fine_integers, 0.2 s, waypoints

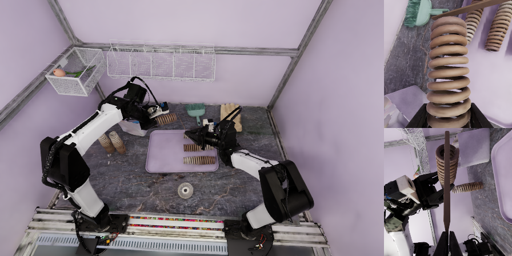R 336 -33 221, 32 94 -12, -17 -7 -98, 5. L 410 127 202, 40 -36 -84, -88 -40 -25, 46. Camera -107 -62 824, 62 1 -79, 4 -100 1
33601,-3328,22055,-16494,3995,-1419,542,40969,12677,20236,24221,-16869,8498,4563

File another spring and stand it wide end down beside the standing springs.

33208,-2508,21960,-16542,3773,-1218,0,40943,12692,19886,24243,-16871,8368,0
